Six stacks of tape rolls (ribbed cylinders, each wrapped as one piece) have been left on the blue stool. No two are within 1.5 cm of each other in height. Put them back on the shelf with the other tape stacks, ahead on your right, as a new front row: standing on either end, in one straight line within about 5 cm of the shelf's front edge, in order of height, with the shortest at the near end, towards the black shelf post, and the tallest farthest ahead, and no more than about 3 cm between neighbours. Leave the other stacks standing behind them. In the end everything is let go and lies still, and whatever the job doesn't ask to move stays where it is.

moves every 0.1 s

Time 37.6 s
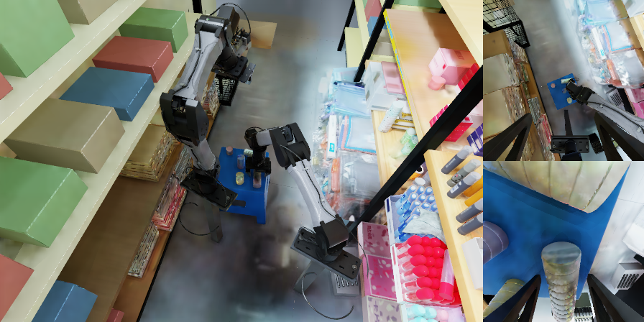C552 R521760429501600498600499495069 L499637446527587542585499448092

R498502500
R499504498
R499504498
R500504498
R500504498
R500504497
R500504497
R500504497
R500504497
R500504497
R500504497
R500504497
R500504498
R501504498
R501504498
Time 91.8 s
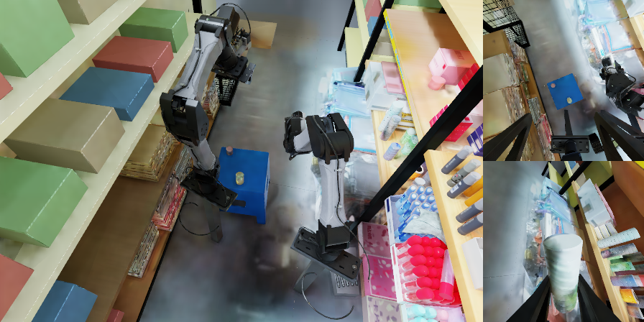C552 R584708446571536560562428469037 L499637446527587542585499448092

R533455493527516501490
R535463491526517500490
R528467492523514500490
R533468490523516500490
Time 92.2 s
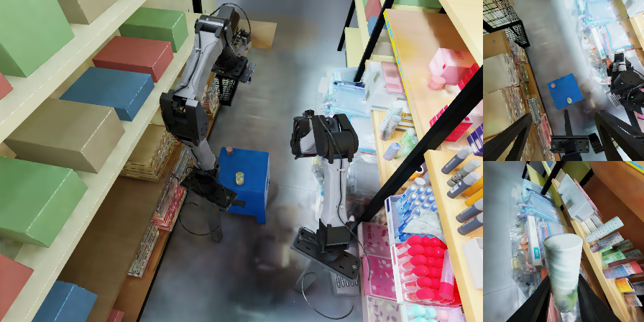C552 R594704444579527556557433452037 L499637446527587542585499448092

R536470488524517500490
R529475490521514500490
R532473490522515500490
R533471492524515500490
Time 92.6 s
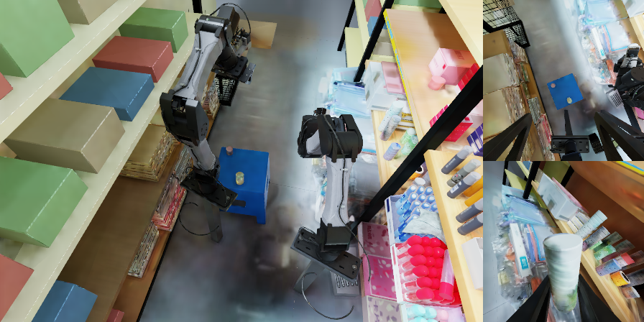C552 R604699442585519549550440437037 L499637446527587542585499448092

R529472494523513500490
R535472492524514500490
R538472491525515500490
R532473493523513500490
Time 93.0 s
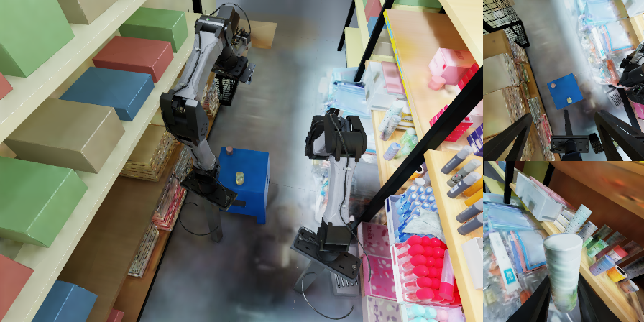C552 R615697439591514540541448425037 L499637446527587542585499448092

R534473493524514500490
R536472493525515499490
R531474495523513499490
R535477492524515499490
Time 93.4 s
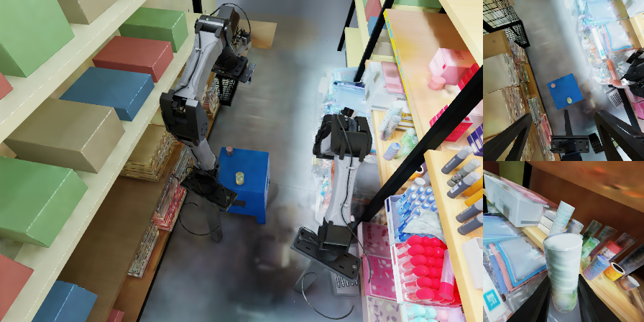C552 R626695436595509530530458414037 L499637446527587542585499448092

R537479490525516499490
R530480493523513499490
R533483491523514498490
R535485490525516498490
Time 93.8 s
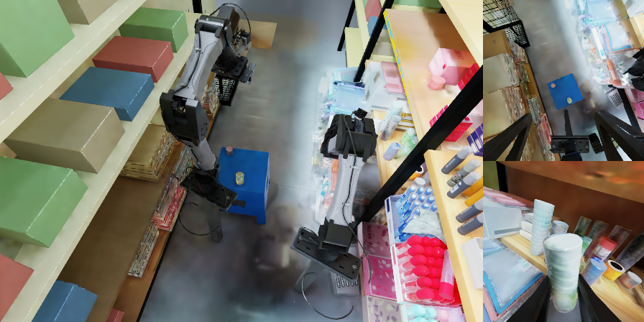C552 R637694433598505518518470406037 L499637446527587542585499448092

R527486493522513498490
R530490491522514498490
R531493492523515498490
R532499495520514498490
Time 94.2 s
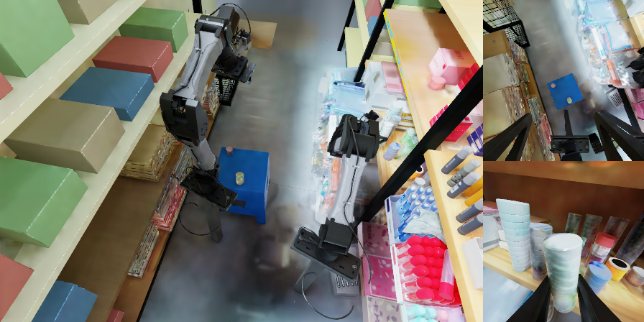C552 R648696431600503505505484401037 L499637446527587542585499448092

R530505494516513499490
R519503494511509499490
R513502498511507498490
R510500500512505497490
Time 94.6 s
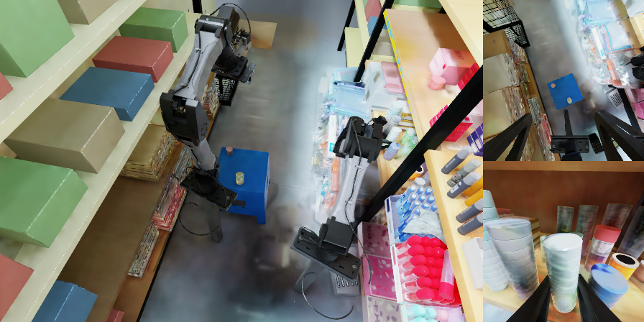C552 R655700429600503496497491400037 L499637446527587542585499448092

R509501502512504497490
R508500500511504497490
R505495500510503497490
R503498501507502498490
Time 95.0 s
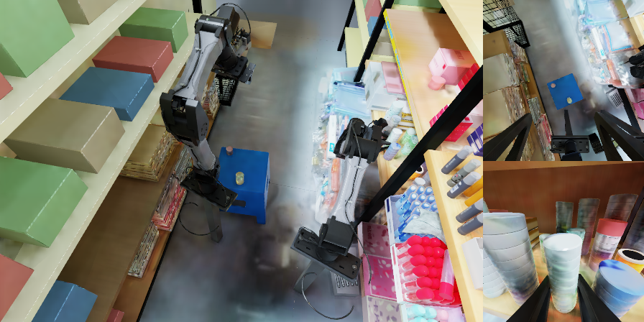C552 R657702430600502495495496400037 L499637446527587542585499448092

R501500502506501499490
R501502502504500499490
R499498503
R498495504501500500490
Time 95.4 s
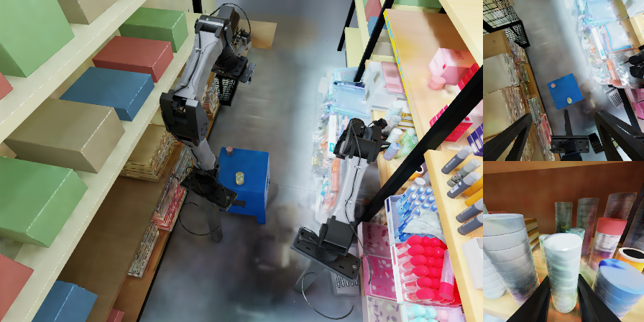C552 R657702430600501494494498400037 L499637446527587542585499448092

R498495504
R498495504
R498495504
R498495504
R499496503
R500496502
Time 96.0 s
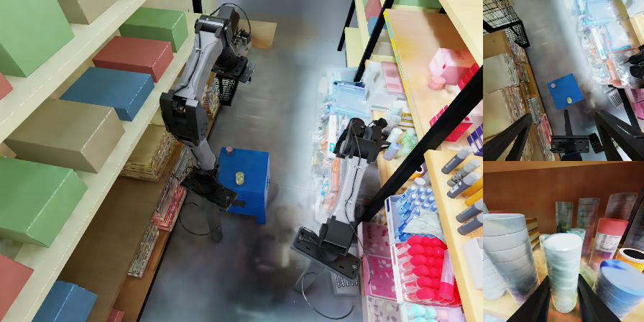C552 R657702430600501494494497400037 L499637446527587542585499448092

R500496502
R499496501
R499496501
R499496501
R499496501
R499496501
R499496501
R499496501
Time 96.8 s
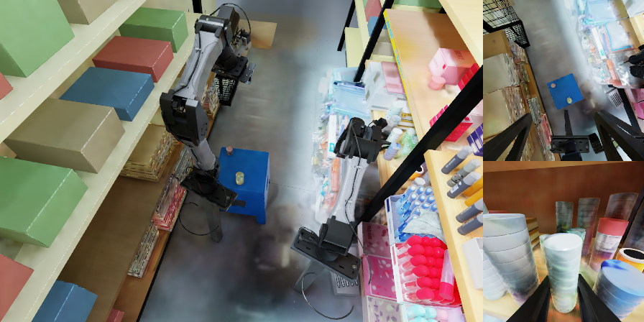C552 R657702430600502494494497400037 L499637446527587542585499448092

R499496501
R499494501502500499514
R499492501504500499511
R499492501504500499510
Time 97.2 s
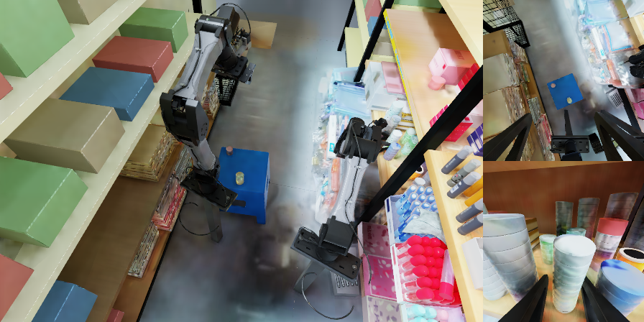C552 R657702430600502494494497400047 L499637446527587542585499448092

R500492501503500499500
R495487499504501498500
R490482497506501497500
R487482498506501497500
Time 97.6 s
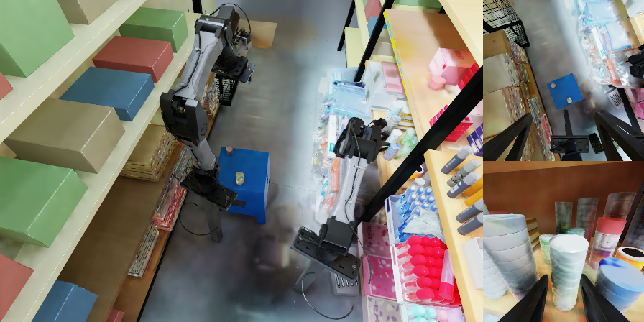C552 R656702430600501494494499400047 L499637446527587542585499448092

R485482498507501498500
R480485498504500499500
R476487497502500500500
R466486499502497501500
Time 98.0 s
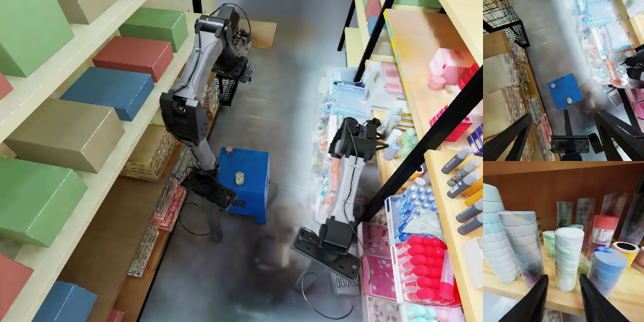C552 R650703431600502495495498400047 L499637446527587542585499448092

R459486501502494502500
R466486500502495502500
R467490502502493502500
R467496503501490503500
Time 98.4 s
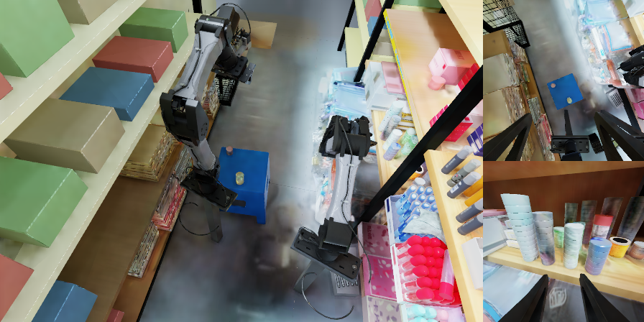C552 R638702433600504502503497400047 L499637446527587542585499448092

R462501504500488504500
R468498506501489503500
R466498508501488503500
R465499505501488504500
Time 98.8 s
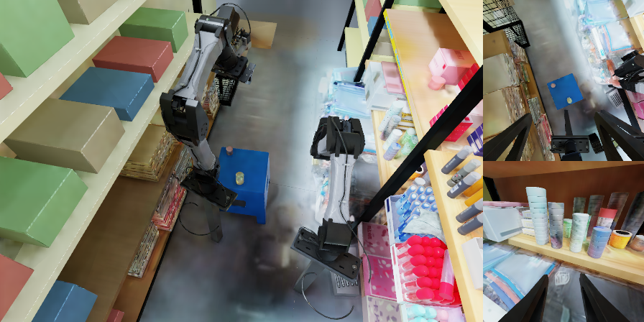C552 R627705434599508513513494401047 L499637446527587542585499448092

R461502503500487504500
R468499504500489504500
R467500505500490504500
R466501503500490504500
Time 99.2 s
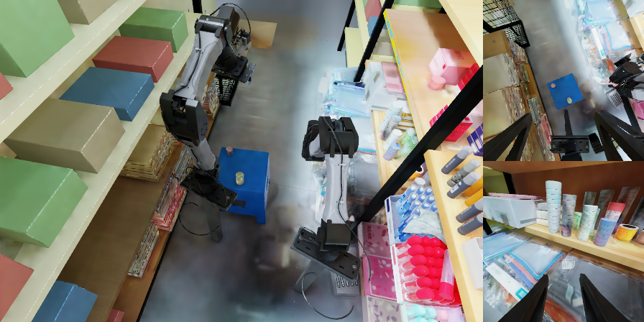C552 R615708436597512523524492403047 L499637446527587542585499448092

R461503502499489504500
R467501501500490503500
R467501502500490504500
R467502502500490504500
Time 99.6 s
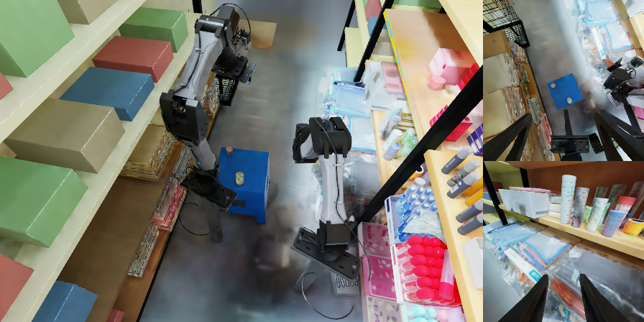C552 R603712437593516532534490406047 L499637446527587542585499448092

R462503502499489504500
R469501502500491504500
R469506502498491504500
R471511502498492504500
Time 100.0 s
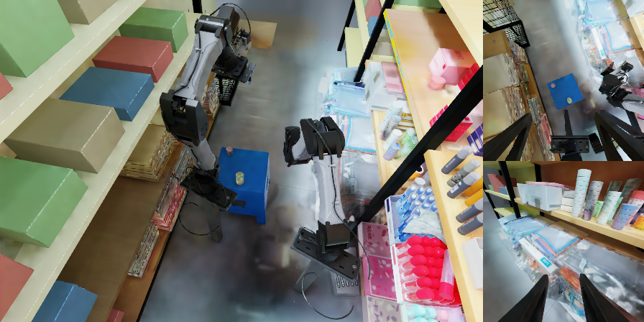C552 R593715439589519541543489410047 L499637446527587542585499448092

R467516503497491503500
R471515503497492503500
R467516504497491503500
R465518504497490504500
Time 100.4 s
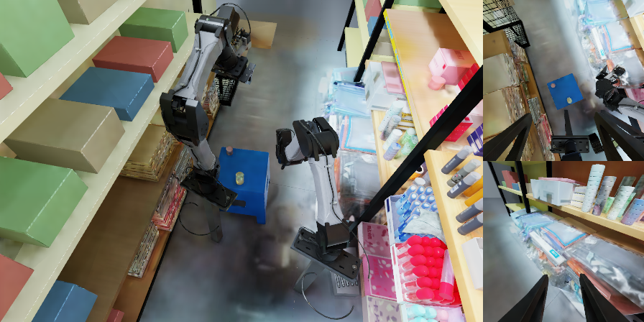C552 R582717440585523548551488415047 L499637446527587542585499448092

R460521505496489504500
R469520503496491503500
R469521503496491503500
R468521502496490503500
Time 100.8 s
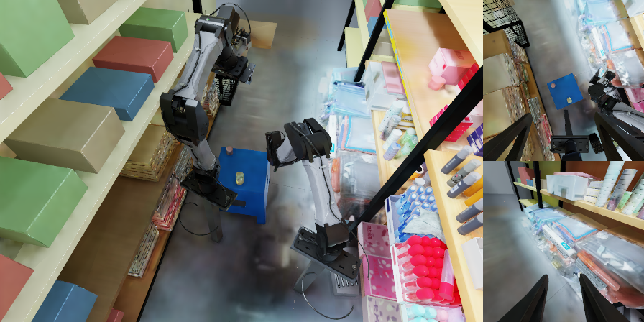C552 R571721442579526556560488421047 L499637446527587542585499448092

R462522504495489504500
R467519503496490503500
R466520503496490503500
R467522503496490503500
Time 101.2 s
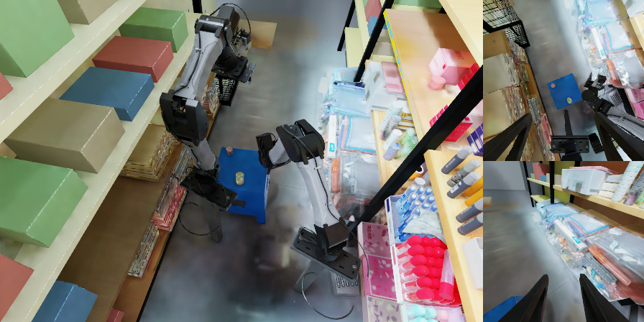C552 R559724443571530563569488428047 L499637446527587542585499448092

R462524504495489504500
R468520502496490503500
R467520502496490503500
R466521502496490503500
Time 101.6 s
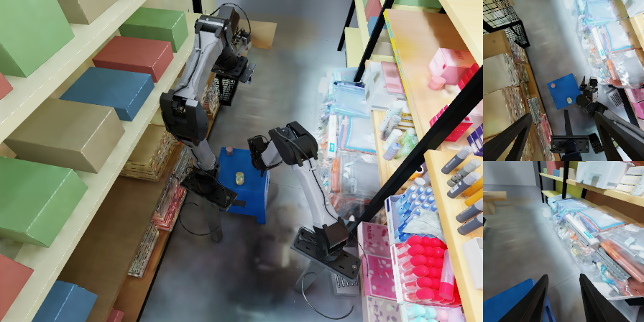C552 R548728445563534569576489436047 L499637446527587542585499448092

R460524504496489503500
R467521502496490503500
R467521502495490502500
R466521502495489502500
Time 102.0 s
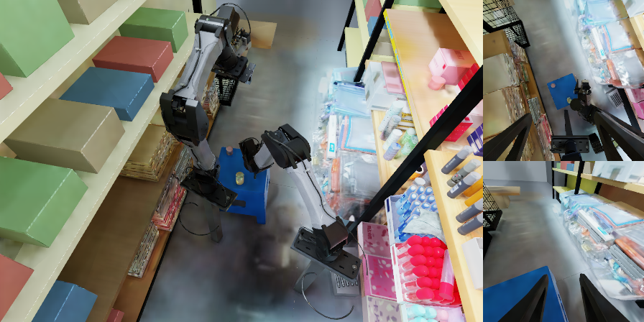C552 R537732447555538575583490445047 L499637446527587542585499448092

R461523504494488502500
R467521501495489501500
R466522500494489500500
R466523501494489500500
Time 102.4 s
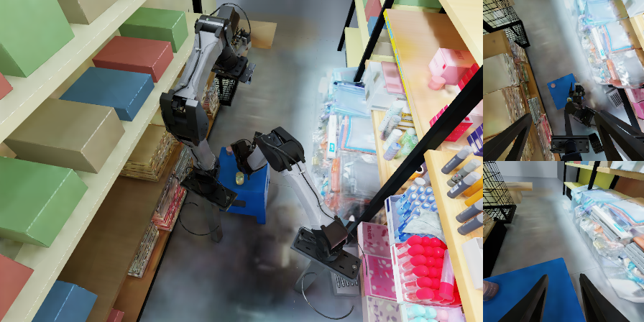C552 R525736448545541579588491454047 L499637446527587542585499448092

R460524503494487501500
R468521501495489500500
R467522500495489500500
R465523501495488500500
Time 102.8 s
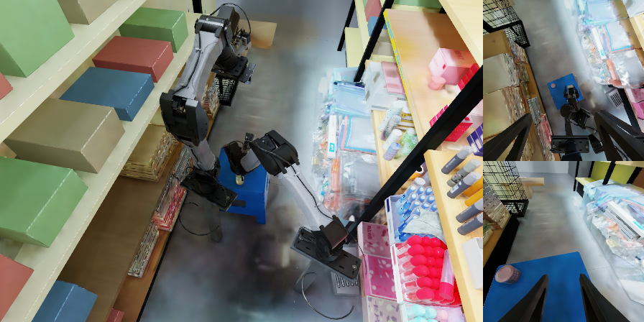C552 R514739450536545582593493463047 L499637446527587542585499448092

R460524503495487500500
R456524502495486501500
R456524502496486501500
R468521500496489500500
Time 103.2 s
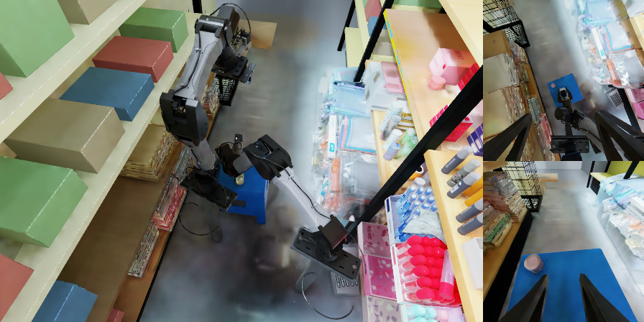C552 R500744452525547585596497474047 L499637446527587542585499448092

R474520500496491499500
R478518500497492499500
R481516501498493499500
R482516499498493499500
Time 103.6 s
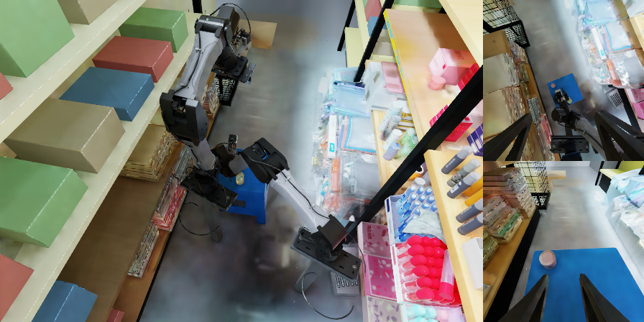C552 R493746453519549585598498479047 L499637446527587542585499448092

R483516499498493499500
R486515499498494499500
R488513499498495498500
R489513498498495498500
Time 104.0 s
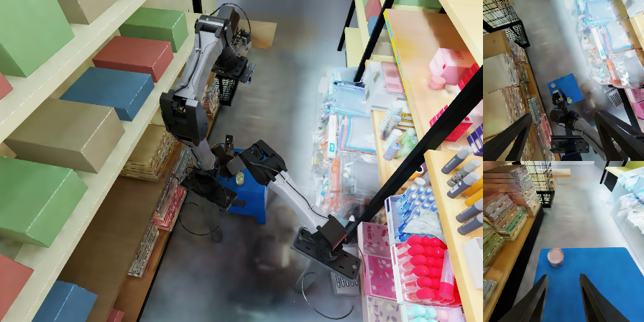C552 R489747453516549586598499482047 L499637446527587542585499448092

R490512498499495498500
R491512498499495499500
R492512499499496499500
R495511499498497499500
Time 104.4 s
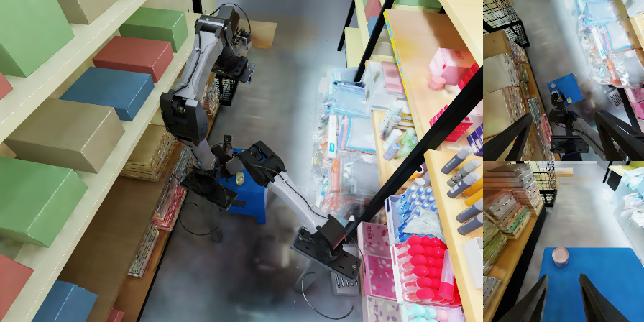C552 R487748454514550586599500484047 L499637446527587542585499448092

R498509497497498499500
R499510496497498498500
R499509497498498499500
R498507498
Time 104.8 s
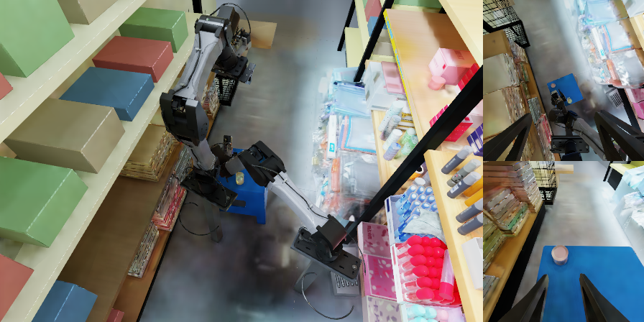C552 R488749453514551585599498485047 L499637446527587542585499448092

R498506499
R498505499
R498505499
R498505499
R498505499
R498505499
R498505499
R499505499
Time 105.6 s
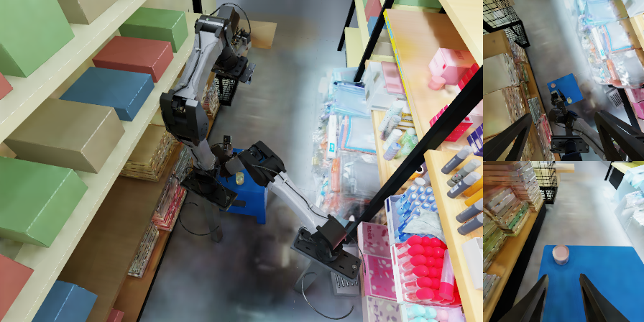C552 R487749453513552584599498485047 L499637446527587542585499448092

R500504499
R500504499
R500504499
R500504499
R500504499
R500504499
R500503500
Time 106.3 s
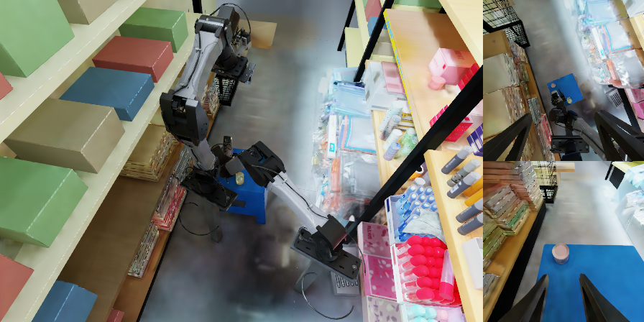C552 R487750453513552584599498486047 L499637446527587542585499448092

hold
hold
R499498501
R499498500
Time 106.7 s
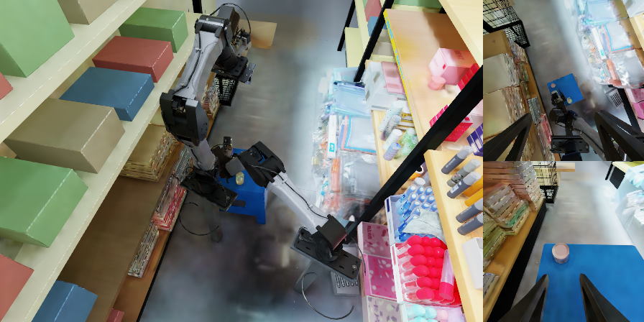C552 R487750453513552584599498486047 L499637446527587542585499448092

hold
hold
R503512508497498497526
R506524516494497495526
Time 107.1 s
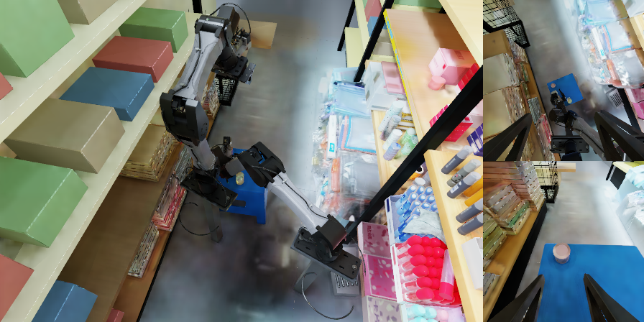C552 R486751454512552585599498487066 L499637446527587542585499448092

R508526517494497494514
R512524519494498494500
R514518523495500496500
R509508520497501498500
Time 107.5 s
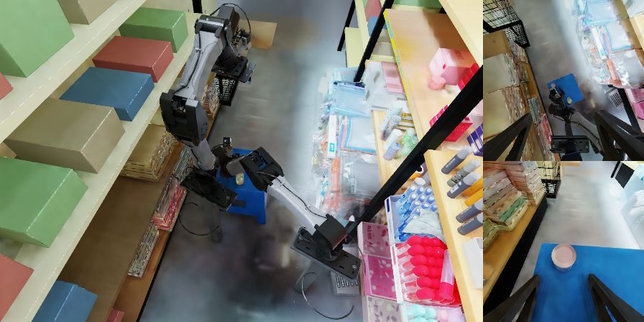C552 R487759460511553584599496490072 L499637446527587542585499448092

R508506517497501498500
R508506515497501498500
R507507515
R510508513498501498500
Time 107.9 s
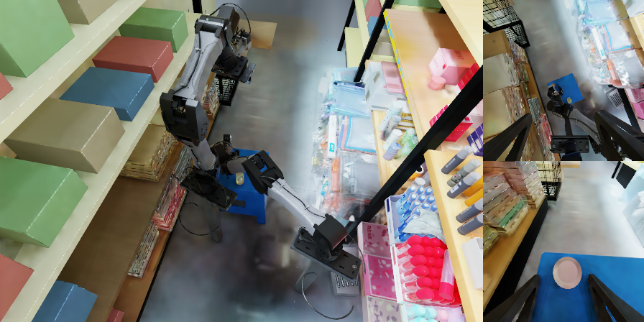C552 R486759464511553584599497489072 L499637446527587542585499448092

R511507510497501498500
R510505508498501498500
R508503507
R507501507
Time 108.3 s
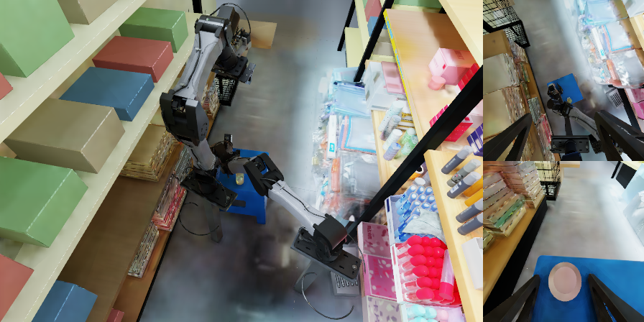C552 R487761466511552585599497489072 L499637446527587542585499448092

R508501507498502499500
R509501506
R507496506500503500500
R505491505501503501500
